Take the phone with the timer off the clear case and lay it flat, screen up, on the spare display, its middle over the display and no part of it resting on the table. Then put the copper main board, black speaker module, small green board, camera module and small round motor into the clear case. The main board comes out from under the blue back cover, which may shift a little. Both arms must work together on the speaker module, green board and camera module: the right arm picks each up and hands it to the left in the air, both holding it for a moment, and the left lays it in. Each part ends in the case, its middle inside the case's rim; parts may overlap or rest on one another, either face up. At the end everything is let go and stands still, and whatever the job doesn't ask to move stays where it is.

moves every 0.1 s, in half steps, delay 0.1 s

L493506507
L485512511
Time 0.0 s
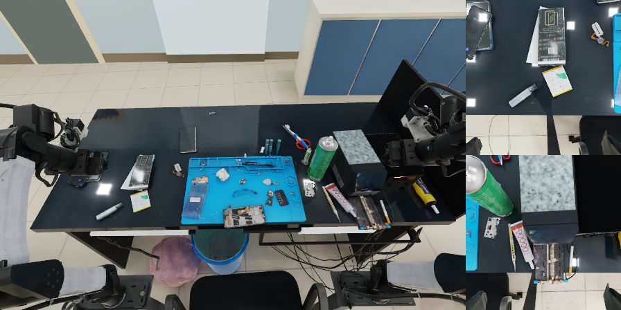C550 R616632355500587549600498502092 L394634353499589546600501500092

L474524522502502500500
L460532531504506500500
L451542538504512500500
L448550545506518499500
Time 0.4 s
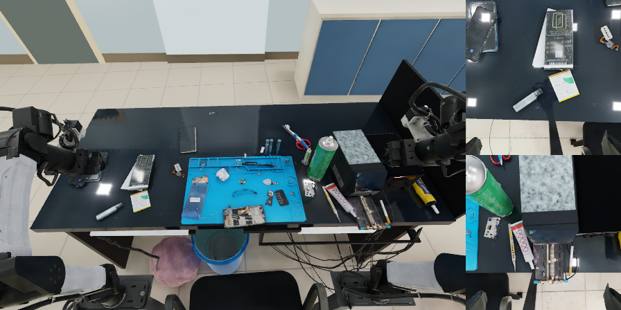C550 R616632355500587549600498502092 L388639357497588547600502502092

L440558553510526499500
L435564558514530499500
L429570562514534499500
L431572564516538499500
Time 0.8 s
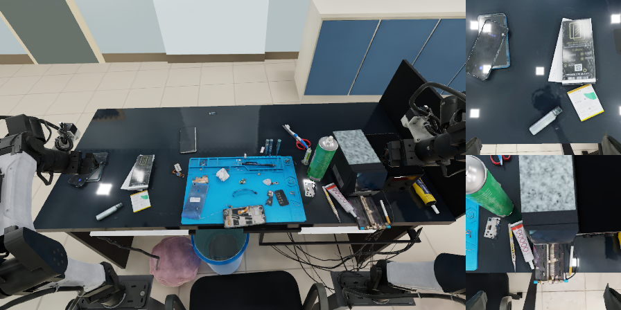C550 R616632355500587549600498502092 L374650367500586552600503495092

L431572566516540499500
L431570564518540498500
L431568566520538498500
L429564568522538498500
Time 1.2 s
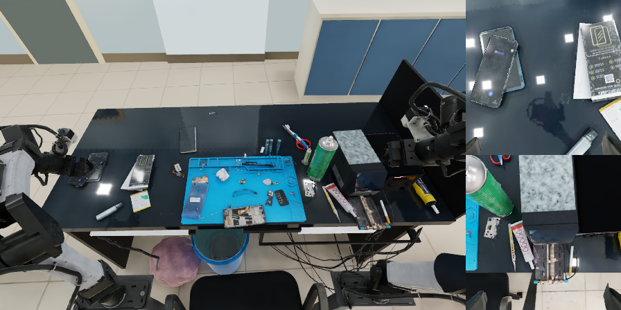C550 R616632355500587549600498502092 L360664377508582556598503481092

L433560568522536500500
L434550572526536504500
L445544565526532504500
L453542556524528504500
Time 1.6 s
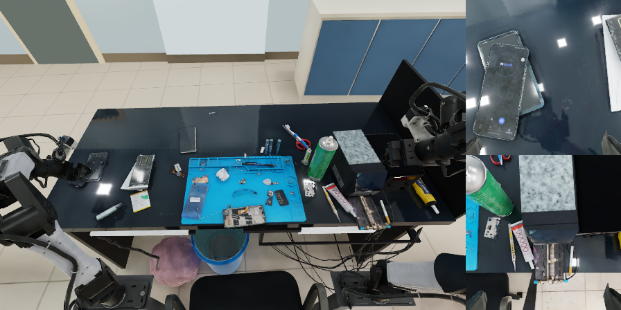C550 R616632355500587549600498502092 L348680386517579559595503468092

L466536545520522502500
L473530538518516502500
L481516532516512503500
L482508528514508501500
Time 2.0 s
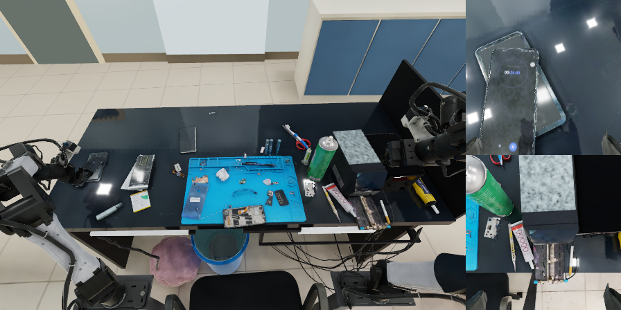C550 R616632355500587549600498502092 L345689391521576561592505462092

L486496521512506501500
L487488517510506501500
L487480515510504503500
L489480515510504503500
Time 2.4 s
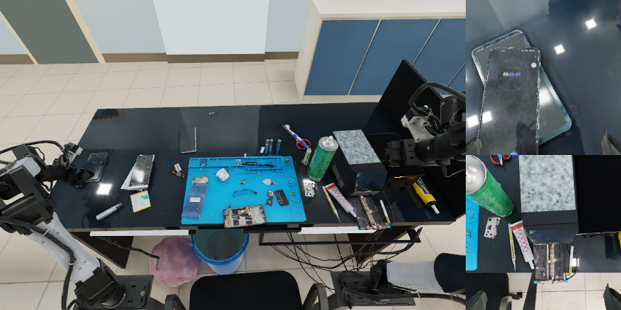C550 R616632355500587549600498502092 L344691392522576561592506461092

L489482513510504501500
L489482513510504501500
L491486511508504501500
L497492506506502499500
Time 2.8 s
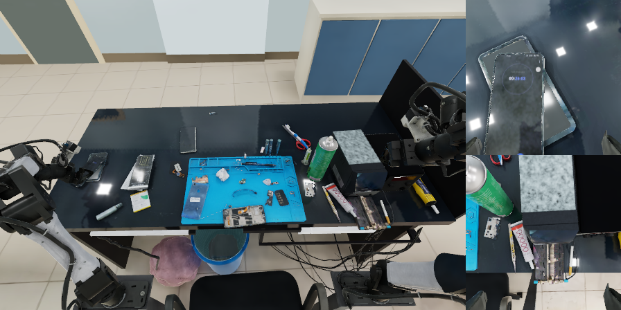C550 R616632355500587549600498502092 L343689393522574563591507460092

L498498504
hold
hold
hold
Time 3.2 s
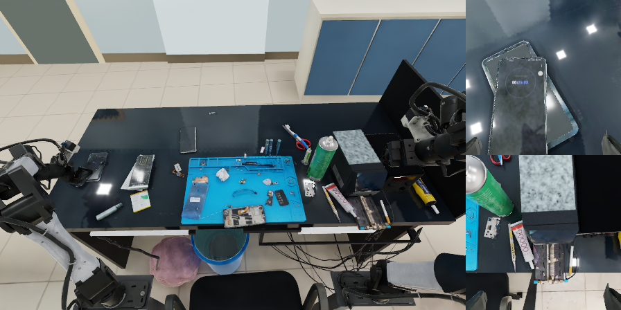C550 R616632355500587549600498502092 L343689393523573564591507460092

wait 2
L493502513
L488508523498502500500
L484514529
L488520527496502496500
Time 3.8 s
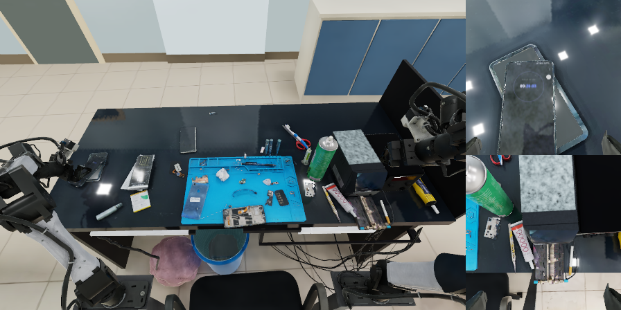C550 R616632355500587549600498502092 L340689397522573565591509460092

L492520529496502496500
L495518531496502496500
L495518531494502497500
L495518531494502497500
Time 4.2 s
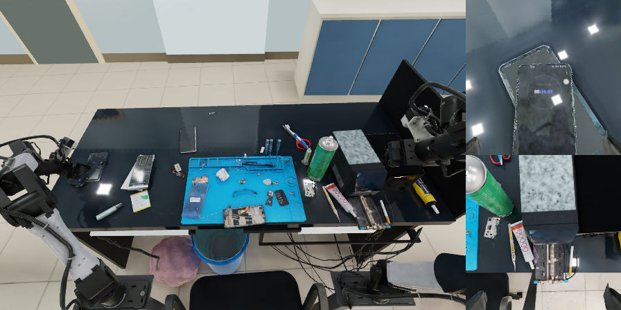C550 R616632355500587549600498502092 L336692401523573564591507460092

L502526520494502495500
L511534509492502495500
L518540500491502493500
L520540498491502493500
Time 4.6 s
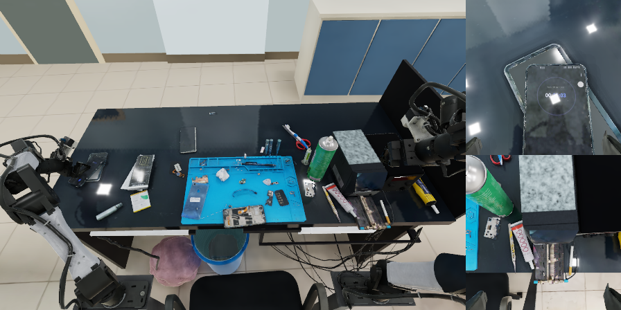C550 R616632355500587549600498502092 L334696403524574563591505459092

L520528500494502495500
L520526500494502495500
L520526498494502495500
L520530498492502495500
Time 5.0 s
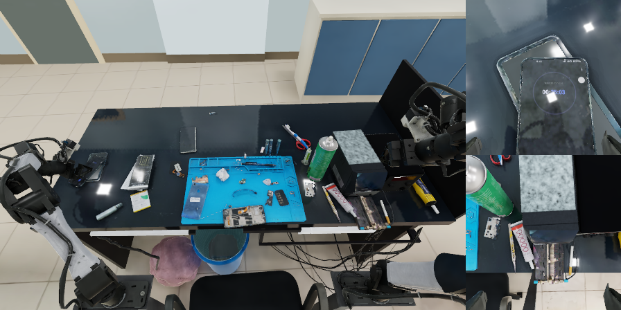C550 R616632355500587549600498502092 L334699403525575561591503459092

L520532498492502495500
L520530498492502495500
L518524498494502495500
L518522500494502497500
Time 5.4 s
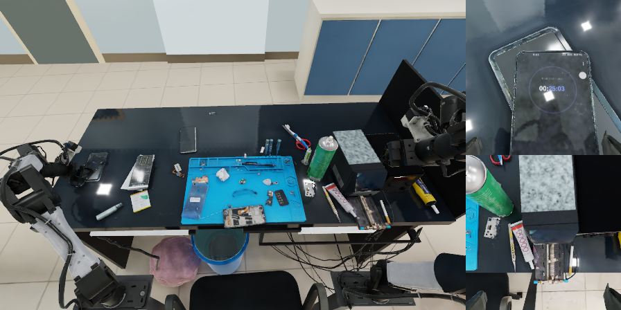C550 R616632355500587549600498502092 L335702403527576560591500459092

L518520500494502497500
L518518500494502497500
L518516500494502497500
L518518500494502497495
L518518498494502497495
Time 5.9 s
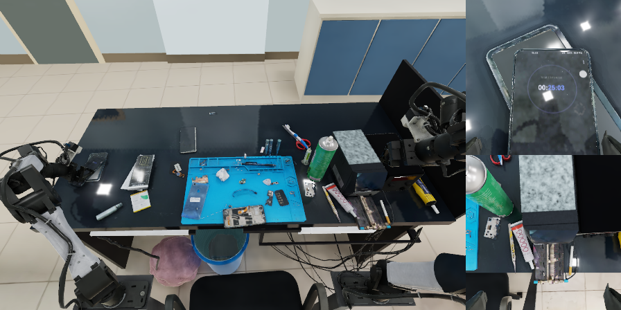C550 R616632355500587549600498502092 L335702403527575560591500459091

L518516498494502497491
L516516499494502499491
L512516501496500498491
L508514499496500500493
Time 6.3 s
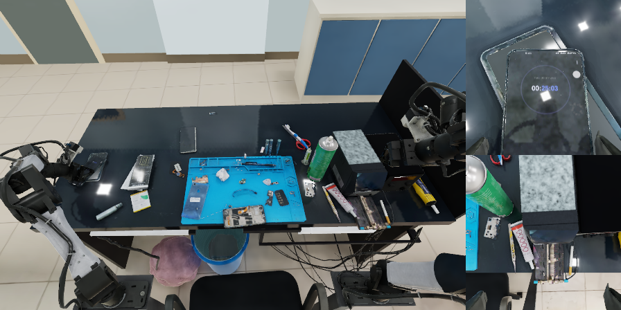C550 R616632355500587549600498502092 L336702403528575559591499458078

L506514498
L502514496
L502514496
L502514496
L501514494
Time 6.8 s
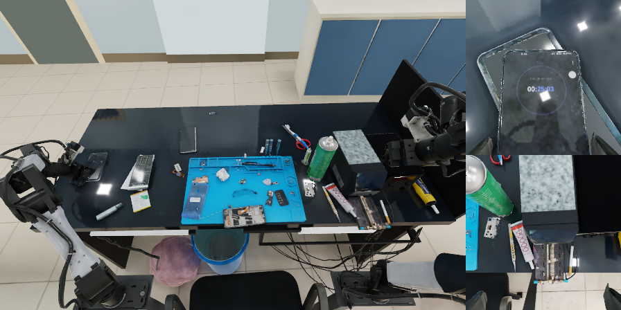C550 R616632355500587549600498502092 L337702403529575559591499458075

L501514494496500498495
L501512494496500498495
L501512494496500498492
L499512492496500500494
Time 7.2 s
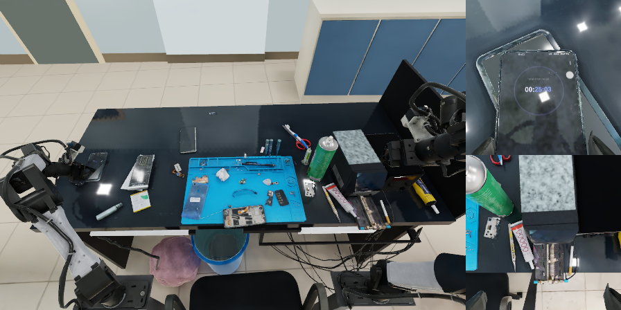C550 R616632355500587549600498502092 L337703404529575559591498458068

L497512492
L497512492
L497512492
L497512492
L497510492
L497510492
L497510492
L497510492
L497510492
L497510492
L497510492
L497510492
L497510492
L497510492
L497510492
L497510492
L497510492
L498502496
L500492500500500500500
L496492504498498498505
L495490510496494498505
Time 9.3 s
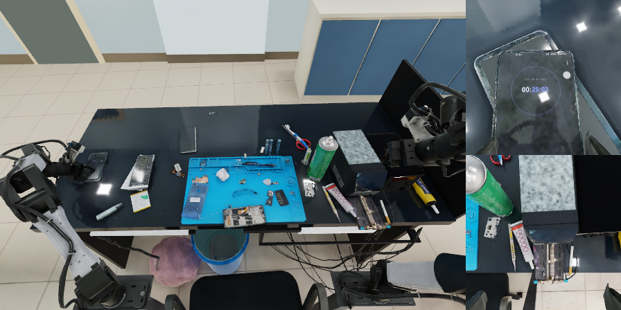C550 R616632355500587549600498502092 L337703404529575559591498458067

L495490510498494498520
L497490508498496498518
L501490506500498498509
L501480510
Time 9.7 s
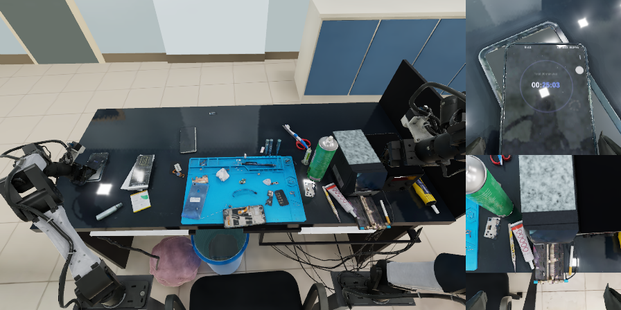C550 R616632355500587549600498502092 L337705403528578556591496460087

L499472514506500499500
L499472514506500499500
L497478514508498499500
L497484512510498501500
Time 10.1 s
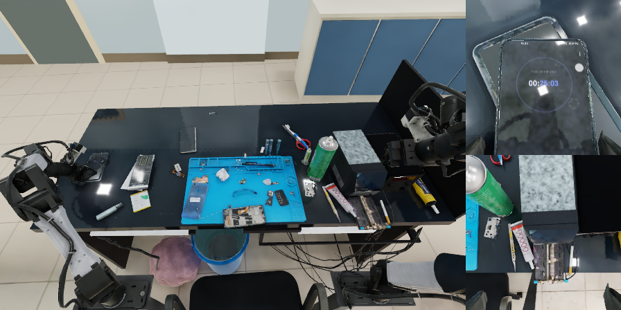C550 R616632355500587549600498502092 L337705403528578555592496460087

L497486510510500501500
L502492504506500498500
L504494502
L504496502
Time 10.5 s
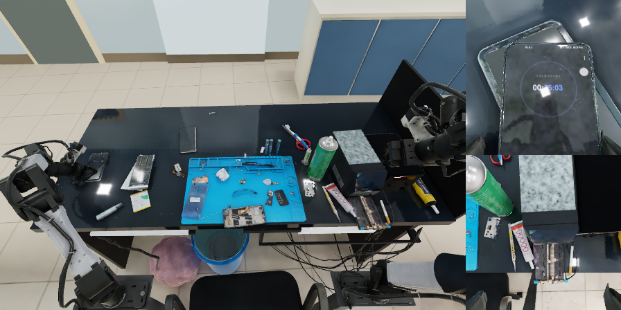C550 R616632355500587549600498502092 L336705405527578557592497460087

L504498500
L504498500
L504498498
L504498498502500496495
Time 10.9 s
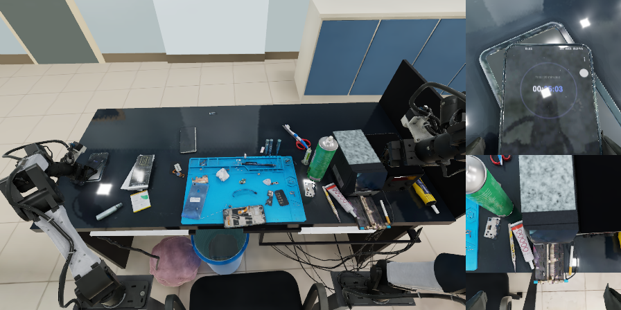C550 R616632355500587549600498502092 L336706405527577558592498460087

L504498498502500496495
L504496498502500496491
L504498498502500496492
L504498498
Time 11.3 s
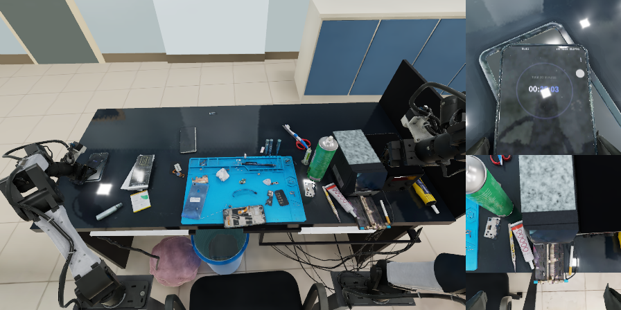C550 R616632355500587549600498502092 L336706405527577558592498460076

L504498498
L504498498
L504498498
L502498498500500498495
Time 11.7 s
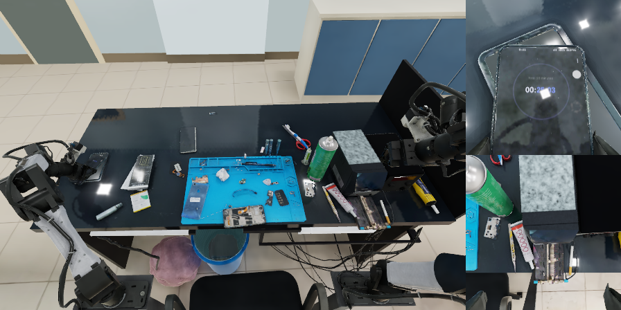C550 R616632355500587549600498502092 L337705405528576558592497460076

L500498496500500498495
L502498496500500498491
L502498498500500500495
L502498498500500500495
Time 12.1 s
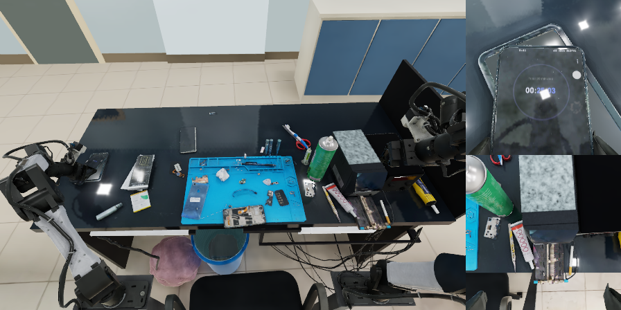C550 R616632355500587549600498502092 L337705405528576558592497460074

L502498498500500500495
L500498498498500500506
hold
hold
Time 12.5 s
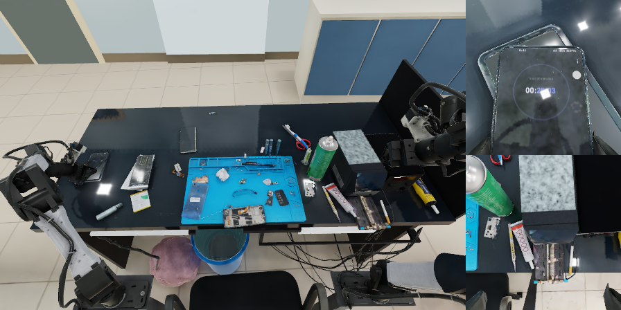C550 R616632355500587549600498502092 L337705405528576558592497460074

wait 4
L496498500
L496498502
L496498502
L496498502
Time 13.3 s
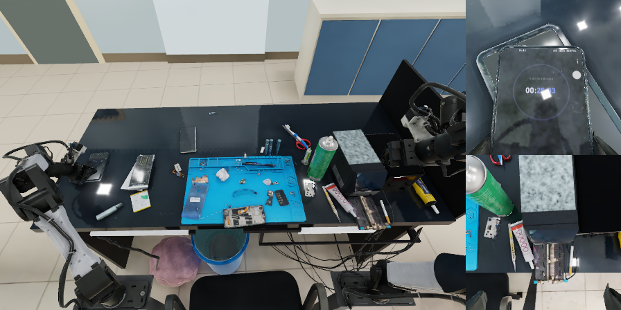C550 R616632355500587549600498502092 L337705405529576558592496460075

L496498502
L494484504504500504500
L493470507506500505500
L491450509509500509500
L489430511513500511500
L494410521515500515500
L501388530517498517500
L514372547520498518500
L532358566522498518500
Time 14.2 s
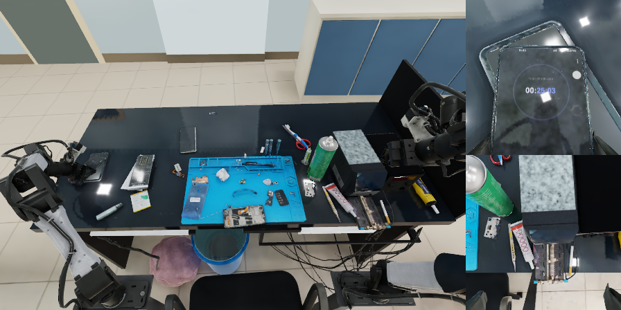C550 R616632355500587549600498502092 L337703405525579557592498462075

L553362584521496516500
L564370593519492514500
L579380600517488513500
L585386605517484513500
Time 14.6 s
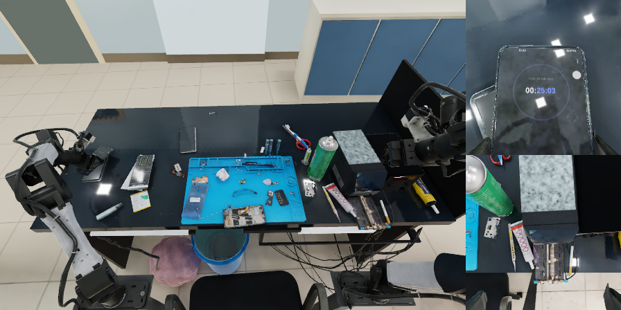C550 R616632355500587549600498502092 L349697415521581555593500463075

L591388607519480510500
L593394605521476508500
L596402596521474506500
L598410590520474504500
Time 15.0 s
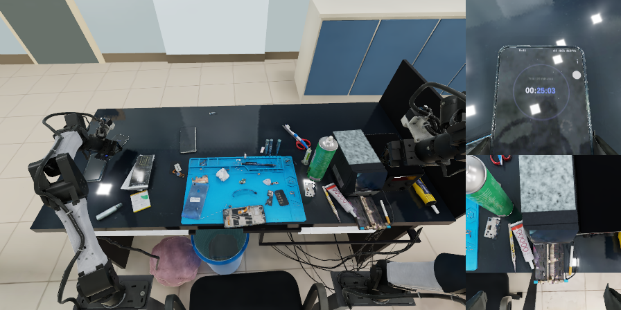C550 R616632355500587549600498502092 L368692428514582556595504470075

L601416584520474502500
L603422582522472500500
L607436575522472498500
L610446569522472496500
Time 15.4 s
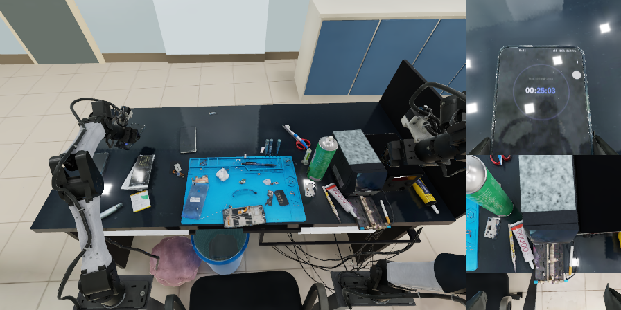C550 R616632355500587549600498502092 L387686438508580560598506479075

L613448561522472494500
L615444557523472492500
L617438552527472492500
L618434548529472490500
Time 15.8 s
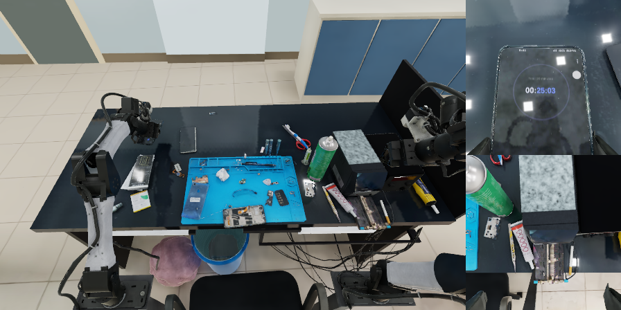C550 R616632355500587549600498502092 L409686444504578562599504489075

L620440540527472488500
L619444536527472488500
L609452529527474488500
L596458524525476488500
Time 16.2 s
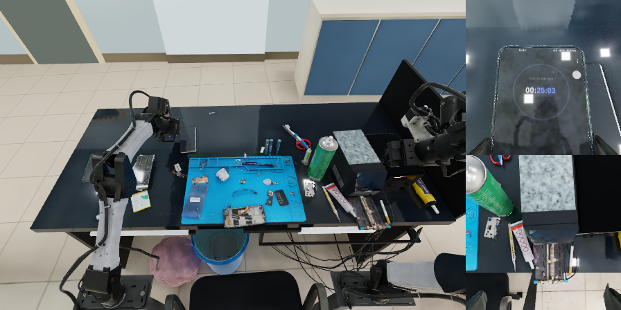C550 R616632355500587549600498502092 L430686446501575567600501498075

L574464522523478488500
L558466521521480490500
L538472521519484492500
L528476522518488495500
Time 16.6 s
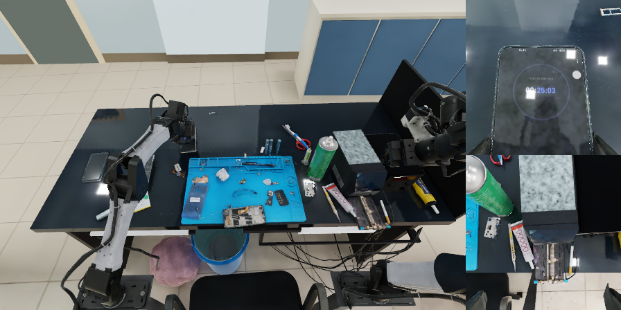C550 R616632355500587549600498502092 L442690446498574567600498506075

L514488521514490497500
L507502515508494499500
L503504514508496499500
L505500514508496499500
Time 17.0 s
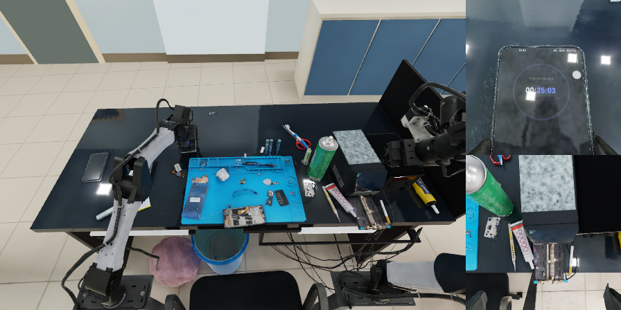C550 R616632355500587549600498502092 L443697445496576565600498509075

L505498510506498499500
L503508508504498502500
L502510506
L502510504504498502500
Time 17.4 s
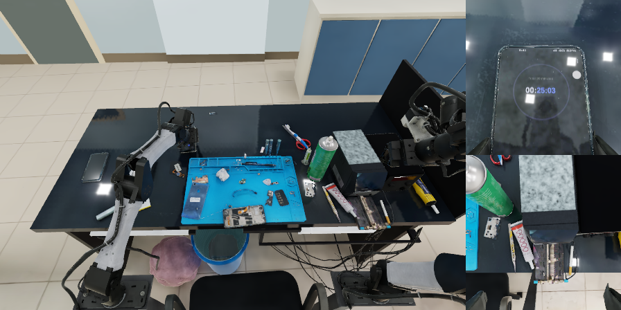C550 R616632355500587549600498502092 L442701444495577563600499509075

L502500506
L505490510506498501500
L505488512508498501500
L505486512508498499500
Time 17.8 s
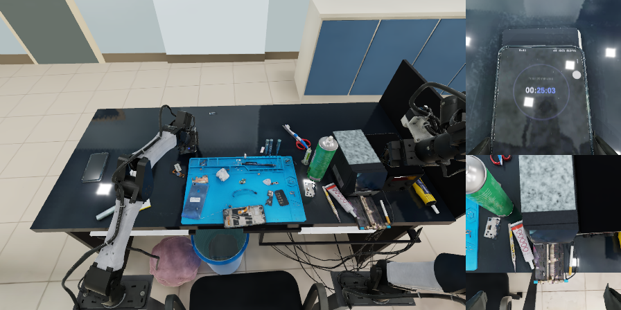C550 R616632355500587549600498502092 L442704443494579561600500509075

L507486513508500499500
L505488514508500499500
L507486513508500501500
L507486513508500501500
L507486513508500499500
L507486513508500499500
L505486514508500501500
L505488514508500501500
L505488510506500499500
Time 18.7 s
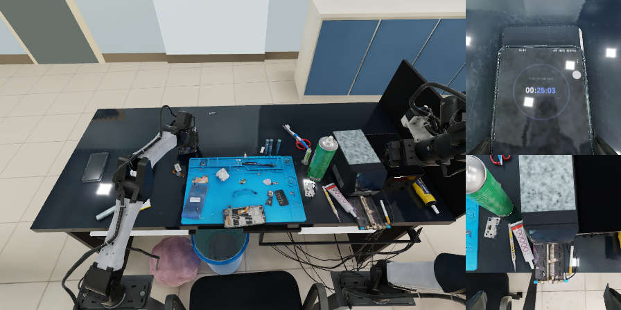C550 R616632355500587549600498502092 L442704444494578562600500510075

L505488508
L504488506
L502488504
L502488502
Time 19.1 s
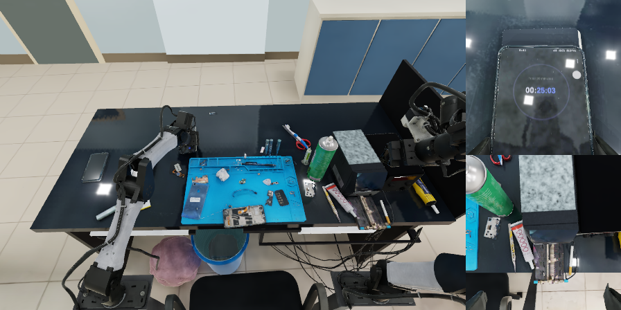C550 R616632355500587549600498502092 L442704445494578563600500510075

L502490502
L502490502
L502490502
L502490502
L500490502
L502490502
L500490502
L500490502
L500490502
L500492502
L500492502502500500515
L500492502502500500515
L498494500502500500509
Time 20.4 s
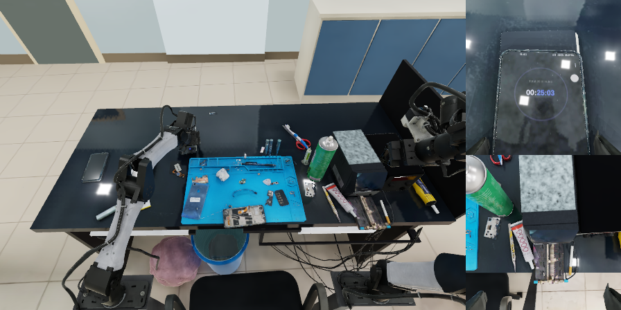C550 R616632355500587549600498502092 L443704445494577564600500510088

L498498496
L498500494
L495504492
L498492494
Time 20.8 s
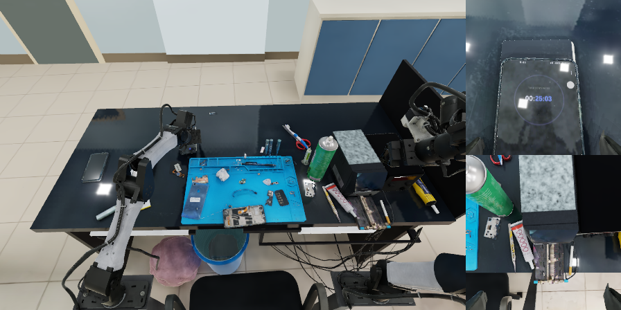C550 R616632355500587549600498502092 L443702446494576565600499510088

L498480496500500500500
L500452502508500497500
L503426510514500497500
L506418501512500495500
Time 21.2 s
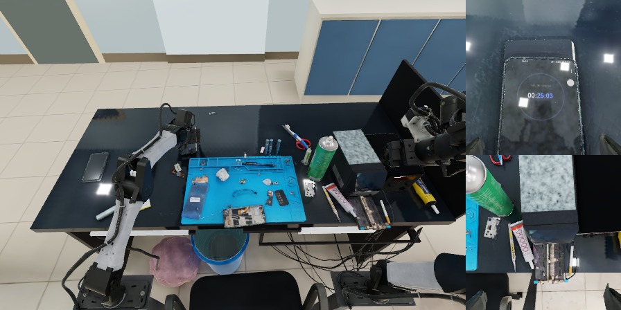C550 R616632355500587549600498502092 L443697446495575566600498510088

L511426493507500493500
L522440476499502492500
L531452463495502490500
L543468444487504487500
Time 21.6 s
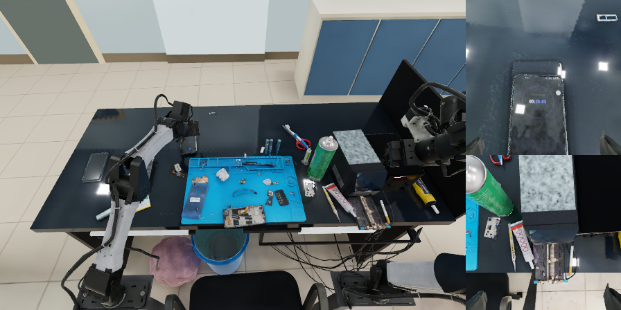C550 R616632355500587549600498502092 L445685443496573569599496509088

L552484429479504484500
L559498411470504480500
L564508398464504479500
L562512382458502477500
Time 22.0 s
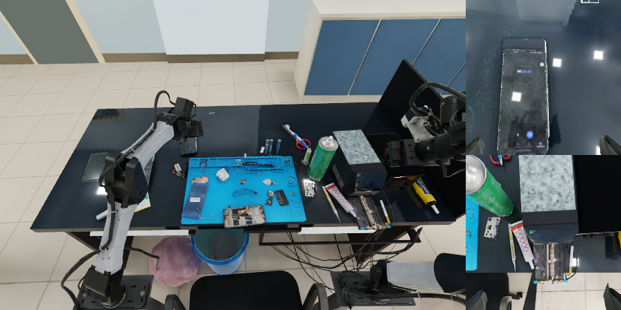C550 R616632355500587549600498502092 L452681430501581558599493509088

L564512374456500478500
L556516377456498480500
L548520382456496484500
L537528395459494487500
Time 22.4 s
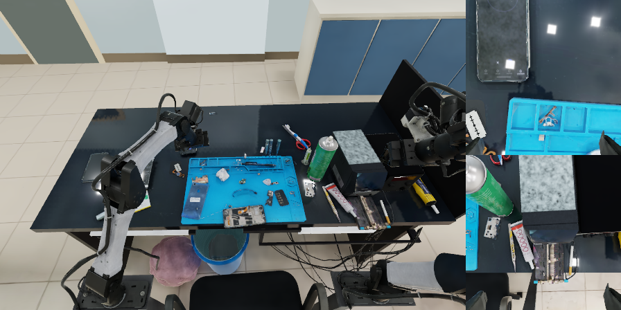C550 R616632355500587549600498502092 L460681409507592538599489510088

L530534405461492489500
L523540420465492493500
L518542430467492495500
L516544447472494496500
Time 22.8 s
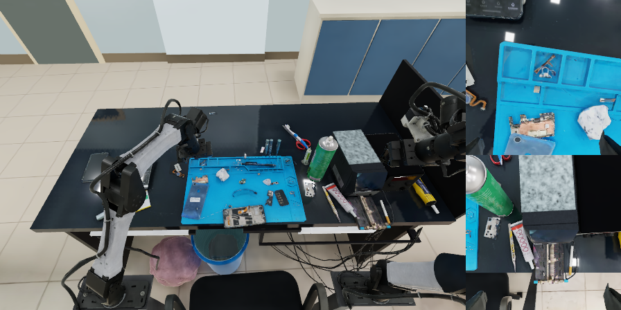C550 R616632355500587549600498502092 L462685397506597522598490515088

L511546459474496498500
L508556471478496500500
L506568477478498502500
L504574482478498504500
